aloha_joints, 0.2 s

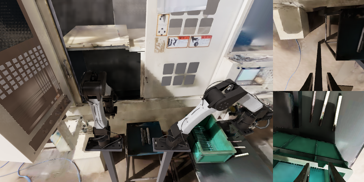R joints -83 120 87 -55 -2 -9, 57 -592 186, 3 -4 -100, -96 -28 -2, 33. L joints 1 95 37 -30 0 -3, 233 199 127, 4 1 -100, 6 -100 0, 26. Camera -410 1 890, 78 1 -62, 1 -100 0
[0.013, 1.651, 0.642, -0.520, -0.004, -0.047, 0.28, -1.441, 2.094, 1.522, -0.957, -0.030, -0.152, 0.36]

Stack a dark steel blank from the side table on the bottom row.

[0.013, 1.651, 0.642, -0.520, -0.004, -0.047, 0.28, -1.482, 2.231, 1.655, -0.938, -0.028, -0.170, 0.36]
